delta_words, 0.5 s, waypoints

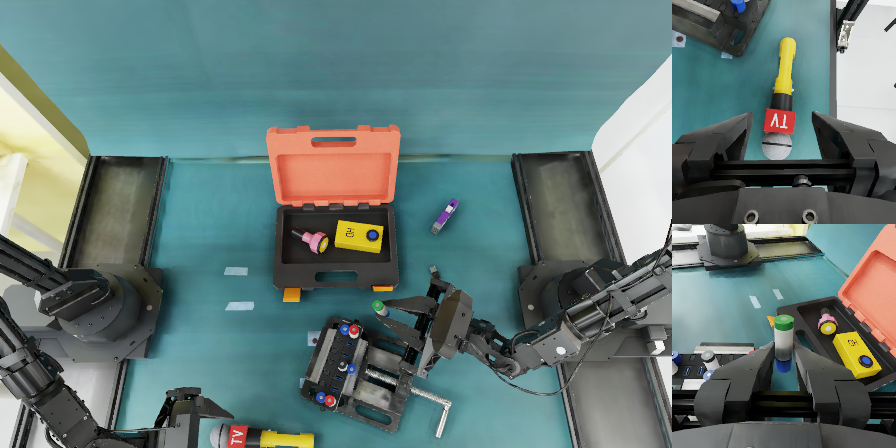R 69 703 167, -84 33 43, 41 -11 90, 15. L -195 778 -28, 66 75 0, 6 -5 -100, 61. Camera 873, -2 91 42, 100 2 0

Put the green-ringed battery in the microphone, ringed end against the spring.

R tipaway 0 close 15 L left 21 down 26 away 5 tipaway 3 cw 5 tipleft 1 open 1
